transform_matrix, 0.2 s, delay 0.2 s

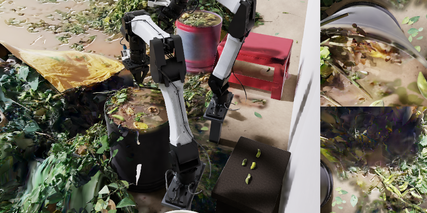R 273 -274 504, 47 0 -88, 0 -100 0, 94. L 278 -24 380, -1 1 -100, -59 -80 -1, 11. Camera -196 923 1048, 30 -74 -60, -93 -38 0
right matrix: 0.881 0.003 0.473 0.273 0.003 -1.000 0.000 -0.274 0.473 0.002 -0.881 0.504; gripper: 0.094
left matrix: 0.804 -0.594 -0.005 0.278 -0.594 -0.804 0.011 -0.024 -0.011 -0.006 -1.000 0.380; gripper: 0.011

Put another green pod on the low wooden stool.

right matrix: 0.881 0.003 0.473 0.273 0.003 -1.000 0.000 -0.274 0.473 0.001 -0.881 0.504; gripper: 0.095
left matrix: 0.802 -0.597 -0.008 0.274 -0.597 -0.802 0.013 -0.024 -0.014 -0.006 -1.000 0.382; gripper: 0.010
